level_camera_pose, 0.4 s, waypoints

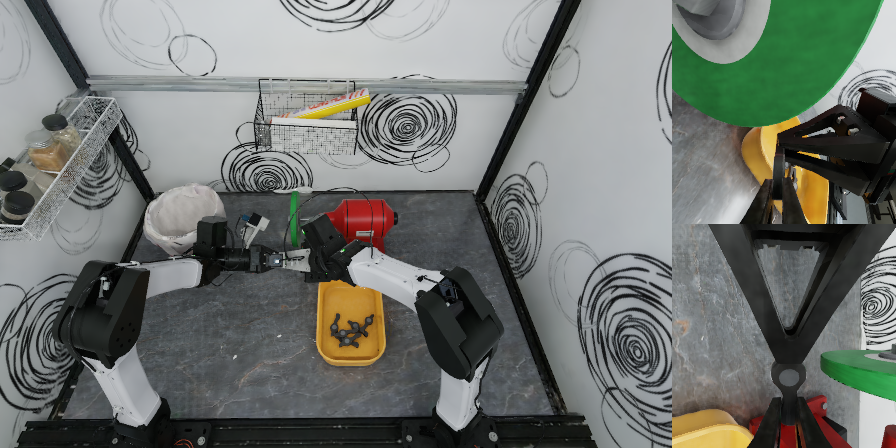R -73 742 507, -44 74 50, -2 -57 82, 12. L -125 736 503, 94 29 20, 35 -80 -49, 8. Camera 883, 1 76 64, 100 -1 0
R482686377456574550498443582012 L469684376594529520535420451008

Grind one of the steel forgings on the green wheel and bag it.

R481686381455576547497446584000 L468685380593530521536419454000
